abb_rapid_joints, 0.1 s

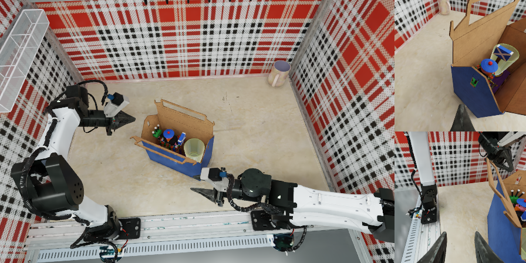R joints 72 43 22 10 -4 -1, 89 -3 233, 25 95 -19, 97 -25 1, 35. L joints 10 93 77 -61 59 72, 341 216 229, 26 -82 -50, -95 -32 3, 0. Camera -111 3 874, 51 -3 -86, -6 -100 0
T_ROB_R: MoveAbsJ [71.7,43.1,22.3,9.9,-3.5,-1.3], vmax, fine, tool0;
T_ROB_R: g_MoveTo 35.3;
T_ROB_L: MoveAbsJ [9.7,93.0,77.3,-61.1,59.0,72.5], vmax, fine, tool0;
T_ROB_L: g_MoveTo 0.0;

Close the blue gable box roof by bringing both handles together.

T_ROB_R: MoveAbsJ [89.7,50.4,36.1,-4.8,25.1,-1.6], vmax, fine, tool0;
T_ROB_R: g_MoveTo 36.0;
T_ROB_L: MoveAbsJ [9.3,91.8,77.7,-61.7,60.8,72.8], vmax, fine, tool0;
